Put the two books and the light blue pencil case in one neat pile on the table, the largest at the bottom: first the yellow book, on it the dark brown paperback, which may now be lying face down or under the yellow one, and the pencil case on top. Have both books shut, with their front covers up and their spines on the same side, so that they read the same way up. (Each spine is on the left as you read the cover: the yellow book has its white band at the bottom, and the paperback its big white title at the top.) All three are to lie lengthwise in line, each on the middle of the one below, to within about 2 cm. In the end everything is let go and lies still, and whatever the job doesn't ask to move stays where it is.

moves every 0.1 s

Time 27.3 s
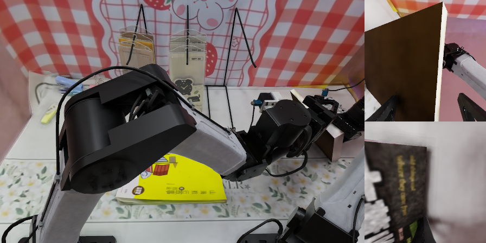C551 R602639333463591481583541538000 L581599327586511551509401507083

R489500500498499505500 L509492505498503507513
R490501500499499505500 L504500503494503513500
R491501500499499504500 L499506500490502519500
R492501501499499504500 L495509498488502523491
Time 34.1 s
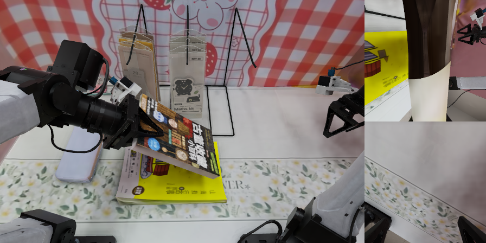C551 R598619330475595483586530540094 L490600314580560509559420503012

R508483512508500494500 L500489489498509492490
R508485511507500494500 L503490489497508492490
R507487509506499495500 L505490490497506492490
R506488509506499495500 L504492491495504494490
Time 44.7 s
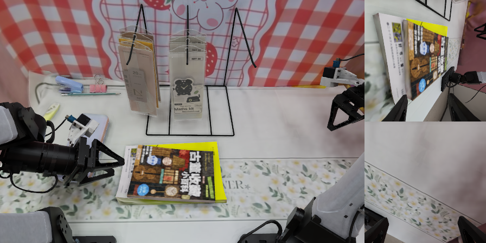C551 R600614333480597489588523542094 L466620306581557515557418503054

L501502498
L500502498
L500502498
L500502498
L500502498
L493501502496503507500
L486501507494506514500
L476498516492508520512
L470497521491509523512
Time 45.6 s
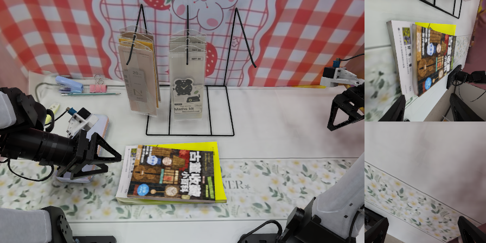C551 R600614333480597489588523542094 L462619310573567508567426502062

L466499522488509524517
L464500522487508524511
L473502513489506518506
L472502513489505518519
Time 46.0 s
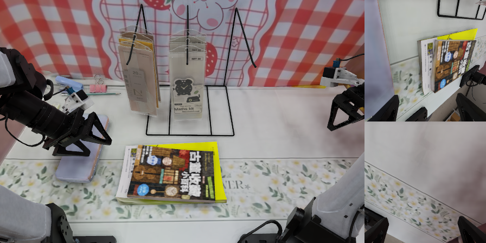C551 R600614333480597489588523542094 L452618319558581496581442502080

L470502514488506518518
L473501515490505516510
L472503516491505516500
L474504512491505516500
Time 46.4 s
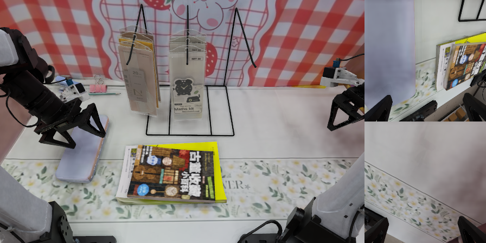C551 R600614333480597489588523542094 L444619325545588487589455501094

L475505514491505515500
L480504510493504512500
L483504506493503511500
L486505505493503510500
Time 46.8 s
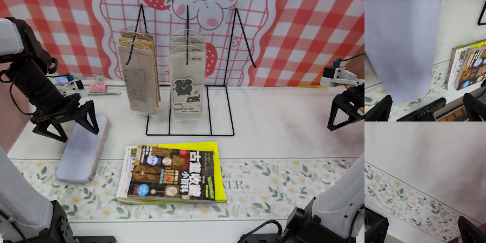C551 R600614333480597489588523542094 L439620328534592480594465499094

L487505506494503509500
L488505506495502508500
L489504505495502508500
L490504505496501507500
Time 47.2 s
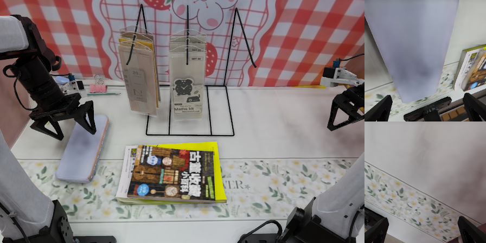C551 R600614333480597489588523542094 L436622330527593476596472497094

L491504506496502507500
L491504506496501507500
L493503505497501505500
L495502503497500504500
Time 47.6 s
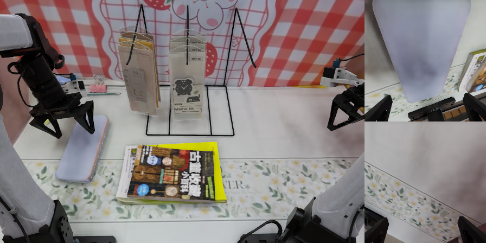C551 R600614333480597489588523542094 L434623332523594473597476496094

L496501501498500503500
L497501501498500502500
L498500501
L498500501
L498500502
L498501502
L498501502
L498501502
L498501502
L498501502
L498501502
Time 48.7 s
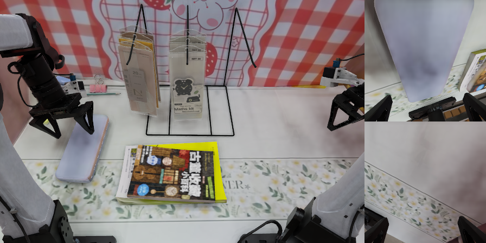C551 R600614333480597489588523542094 L434623332522594473597476496094

L498501502
hold
hold
hold
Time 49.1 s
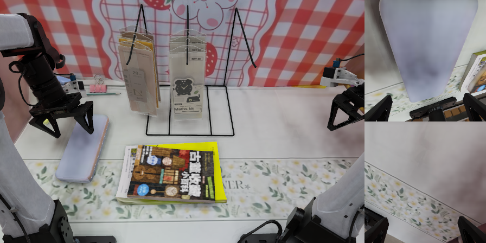C551 R600614333480597489588523542094 L433623332521594472597477496094

hold
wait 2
L501510500
L502519501
L502520501
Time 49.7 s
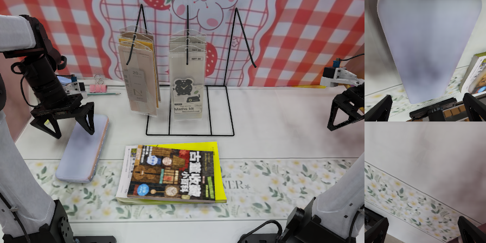C551 R600614333480597489588523542094 L433625332521593471597477497094

L504522500500501501500
L506520501
L505516501
L505515501502500505500
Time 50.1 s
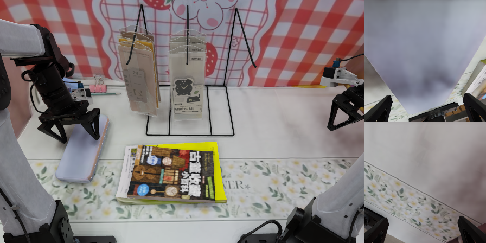C551 R600614333480597489588523542094 L435630332519593470598478495094

L504515501502499508500
L504514500502499509500
L501512501502499510500
L498511502503498511500
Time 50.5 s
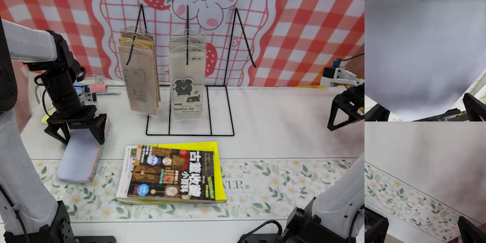C551 R600614333480597489588523542094 L437633331512594469599485495094

L497511502503498513500
L497511501503499514500
L497508502503499511500
L497505502503498507500
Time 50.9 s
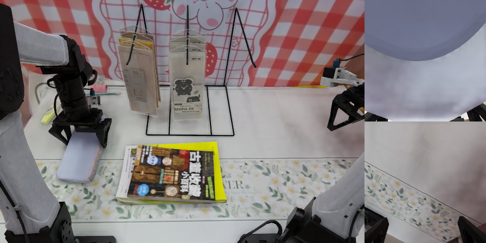C551 R600614333480597489588523542094 L438636332500595470600498494094

L496503502503498503500
L497502500502499502500
L497502499
L498502499
L498502499
L498502499
L498502499
L498502499
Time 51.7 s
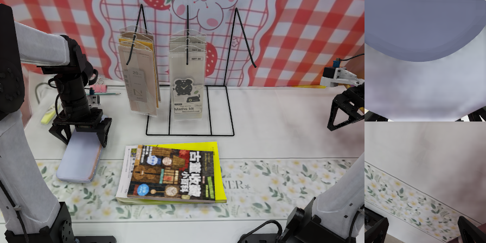C551 R600614333480597489588523542094 L437636332499596471600499495094

L498502499
L499501499
hold
L499499501
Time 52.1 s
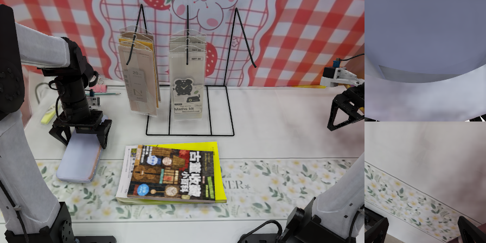C551 R600614333480597489588523542094 L437637332499596471600500495094

L499498501
L499498501
L499498501
L499498501502499500494
L499498501502499500494
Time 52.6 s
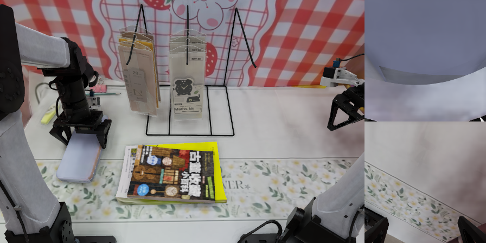C551 R600614333480597489588523542094 L437637332498596471600500495090

L500498501501500500488
L500497501501500500488
L500497501501500500488
L500497501501499500494
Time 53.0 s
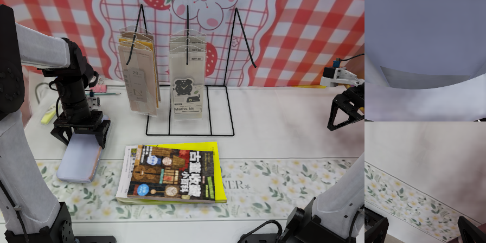C551 R600614333480597489588523542094 L437637332498596471600500495086

L500497501501499500494
L500487501502499500494
L500477501501499500504
L501468487508503495500
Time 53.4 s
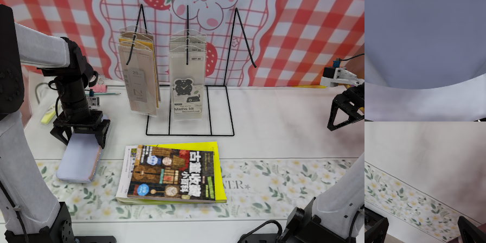C551 R600614333480597489588523542094 L437637331498596471600500495086

L502461473514506491500
L511461463517508488500
L519468465516509487500
L525477474514510488500
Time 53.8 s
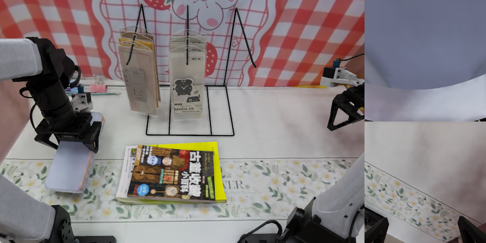C551 R600614333480597489588523542094 L439625320504599488599494489086

L532482478512510489500
L537483480512510491500
L542482480512510491500
L532485485509506492500
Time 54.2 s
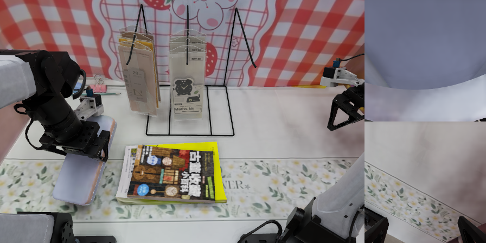C551 R600614333480597489588523542094 L447620314509600499597491478086

L519491492507525494500
L509496499508546497500
L506499501510565499500
L505499501511575500500
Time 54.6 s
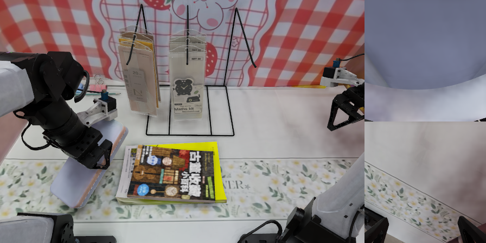C551 R600614333480597489588523542094 L451618312512599502580492440086

L518495497511560500500
L532491492511542499500
L542488488511526499500
L531489492509513498500
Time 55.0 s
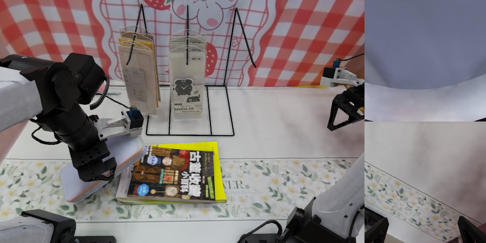C551 R600614333480597489588523542094 L460617308513599505543499410086

L530491495507507500500
L533494496506504502500
L542493495506506503500
L533492500506501501500
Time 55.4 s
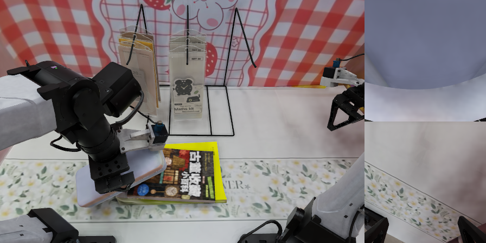C551 R600614333480597489588523542094 L470616302508599506531503405086

L534491508505500503500
L539491512505502505500
L545492512505506507500
L545498513502508510500
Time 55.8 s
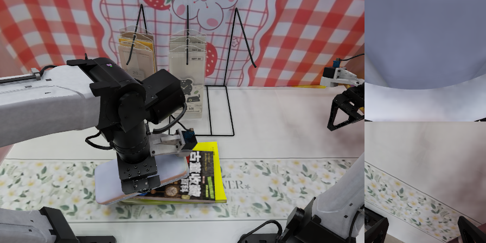C551 R600614333480597489588523542094 L482616303499600506523506403086

L540500515501508511500
L529500515501506508500
L520502513499507509500
L513502513498507510500
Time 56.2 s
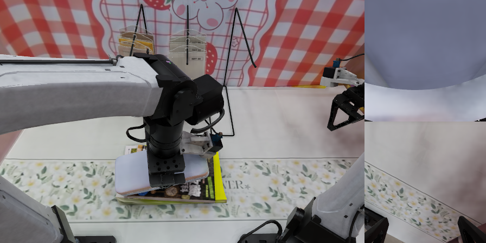C551 R600614333480597489588523542094 L491619307488599504516506401086

L515504513497509511500
L510502509498508507500
L505500507497508506500
L502499507497507505500
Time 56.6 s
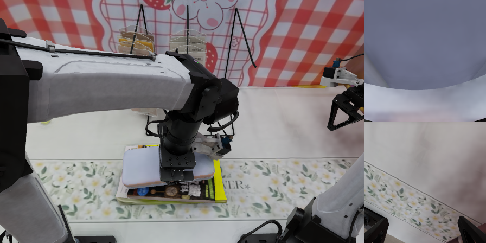C551 R600614333480597489588523542094 L494621309480598502509504400086

L503501508497507506500
L502503508497506506500
L501502507497506506500
L502501508497506505500
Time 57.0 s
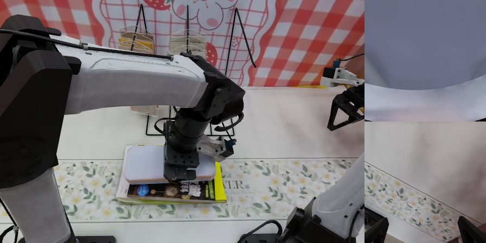C551 R600614333480597489588523542094 L495623311475597500504502400086

L501501508497506505500
L500499506498505503500
L499497504498503502500
L498495503
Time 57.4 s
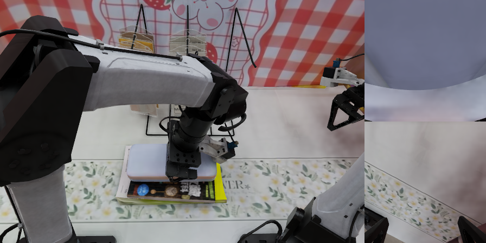C551 R600614333480597489588523542094 L496625312472596500500500400086

L498495503
L498496503
L498496503
L499496503
L499496502
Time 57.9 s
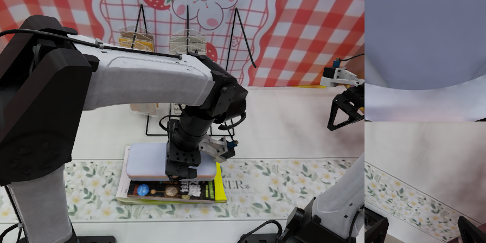C551 R600614333480597489588523542094 L496624312472596500500500400086

L499497502
L498498501
L499498501
L499498501
L499498501
L499498501
L499498501
L499499502
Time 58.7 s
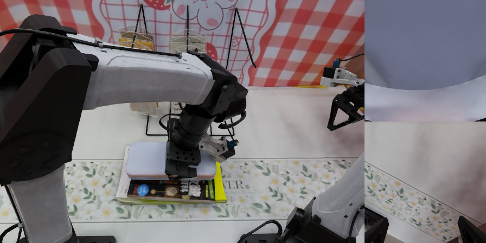C551 R600614333480597489588523542094 L496624313472596499499499400086

hold
hold
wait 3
L501505499
L502509498
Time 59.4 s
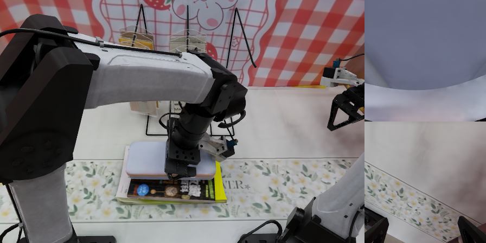C551 R600614333480597489588523542094 L496624313471596499499499400086

L503512497
L503513496
L502512496
L502512496
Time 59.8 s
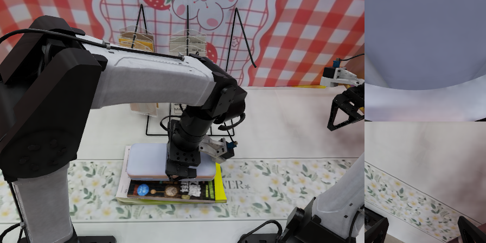C551 R600614333480597489588523542094 L496626313471596499499498400086

L502513496
L502514496
L501513495
L502510496
